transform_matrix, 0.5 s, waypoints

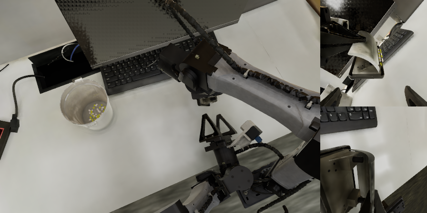R 306 -252 144, 10 -50 -86, -29 -84 46, 4. L 231 -216 90, 99 -14 3, -6 -63 -77, 93. Camera 142 -8 761, 26 -11 -96, -39 -92 0
right matrix: 0.951 -0.292 0.099 0.306 -0.205 -0.839 -0.503 -0.252 0.230 0.458 -0.858 0.144; gripper: 0.004
left matrix: -0.125 -0.064 0.990 0.231 -0.764 -0.631 -0.137 -0.216 0.634 -0.773 0.030 0.090; gripper: 0.093

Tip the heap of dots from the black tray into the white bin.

right matrix: 0.954 -0.283 0.099 0.310 -0.186 -0.816 -0.547 -0.259 0.236 0.503 -0.831 0.148; gripper: 0.000
left matrix: -0.117 -0.043 0.992 0.235 -0.768 -0.630 -0.117 -0.218 0.630 -0.775 0.040 0.092
